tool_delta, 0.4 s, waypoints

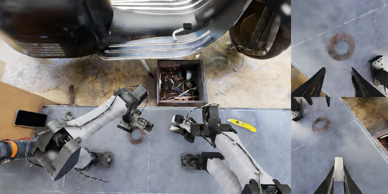R 149 739 60, -69 72 9, 35 22 91, 18. L -76 713 78, 4 95 -30, -42 -26 -87, 60. Camera 775, -1 95 30, 100 1 0

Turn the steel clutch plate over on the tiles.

R514542484496511472487 L523491502522485508504
